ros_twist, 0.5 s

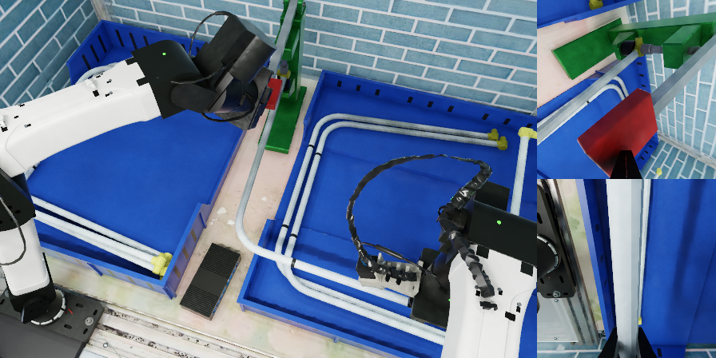R 154 -329 172, -3 -2 -100, 100 -6 -3, 13. L 411 2 270, 70 -17 -69, 65 -23 72, 0. Camera -63 -160 800, 50 17 -85, 29 -96 -1

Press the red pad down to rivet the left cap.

right_twist: {linear: {x: -0.002, y: -0.002, z: -0.001}, angular: {x: -0.01, y: 0.01, z: 0.00}}
right_gripper: {position: 0.000}
left_twist: {linear: {x: -0.001, y: -0.002, z: -0.034}, angular: {x: 0.03, y: 0.14, z: 0.00}}
left_gripper: {position: 0.000}
